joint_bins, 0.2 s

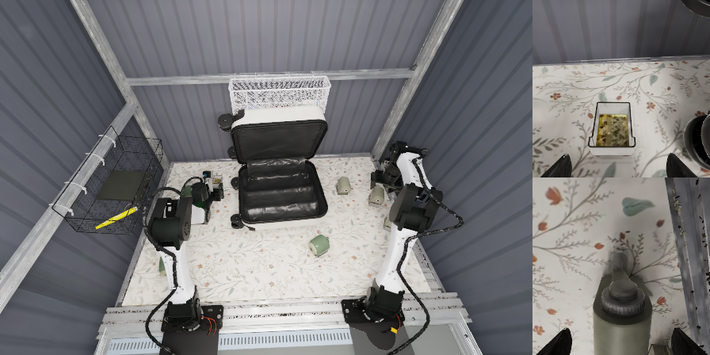R joints -20 135 126 -74 1 -2, 455 -474 83, 11 -4 -99, -32 -95 1, 74. L joints 0 122 54 47 6 1, 535 286 57, 93 -11 -34, -11 -99 3, 71. Camera -124 49 873, 65 -1 -76, -4 -100 -2

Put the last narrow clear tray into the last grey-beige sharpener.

130 119 145 111 126 117 203 128 128 128 128 128 128 195
